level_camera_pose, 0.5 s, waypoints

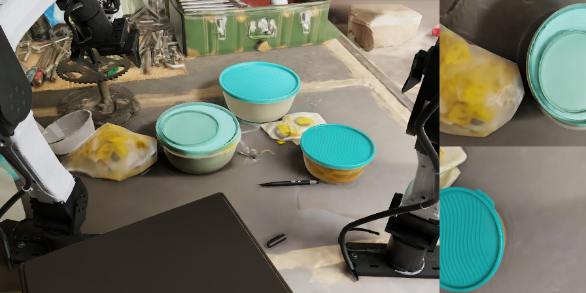R 401 418 734, -15 87 46, 92 30 -26, 78. L -212 382 805, 18 90 40, 98 -15 -12, 85. Camera 643, 0 59 81, 100 0 0
R600604434485587546592530474078 L447595451518590540598485488085

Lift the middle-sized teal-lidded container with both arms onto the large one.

R593625422444562555545579458070 L485608446552582524584447499074
